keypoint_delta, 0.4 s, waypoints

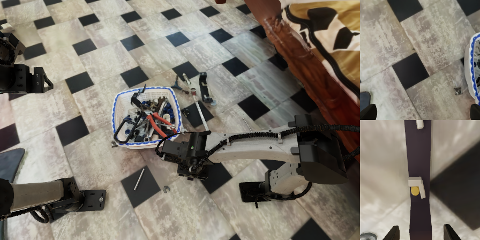R 61 666 158, 1 100 -1, 99 -1 -16, 43. L -415 399 336, -4 88 48, 100 0 8, 94. Camera 715, 2 87 50, 100 -3 0

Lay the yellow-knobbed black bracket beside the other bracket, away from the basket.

R498523500496501502504501500 L500500500
